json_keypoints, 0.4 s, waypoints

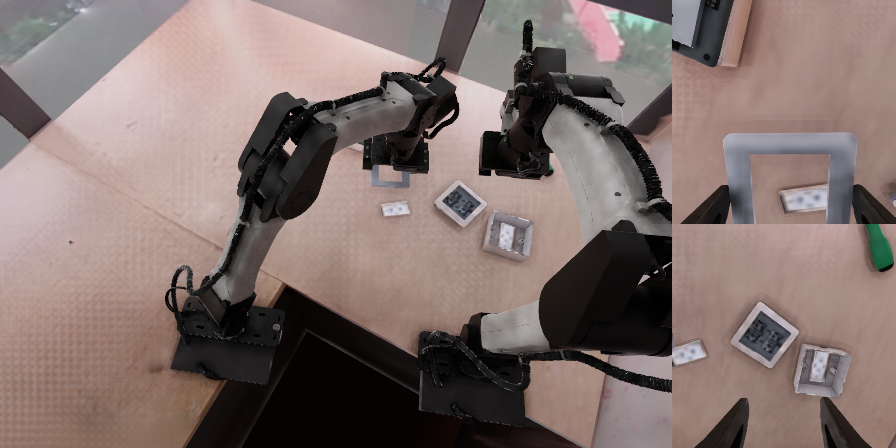R 311 -231 178, 27 -8 -96, -1 -100 8, 51. L 366 -43 72, 21 5 -98, 8 -100 -3, 86. Camera -114 6 733, 44 7 -90, 15 -99 0
{"right": {"points": [278.8, -220.6, 293.2, 311.0, -195.3, 175.0, 310.1, -265.8, 180.9]}, "left": {"points": [340.9, -48.1, 189.7, 370.0, -95.1, 70.9, 361.3, 10.1, 74.0]}}

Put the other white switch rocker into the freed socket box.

{"right": {"points": [298.4, -141.6, 229.9, 336.0, -114.7, 113.8, 298.5, -173.4, 109.0]}, "left": {"points": [416.9, 9.1, 219.7, 443.6, -43.3, 105.8, 454.1, 46.4, 102.9]}}
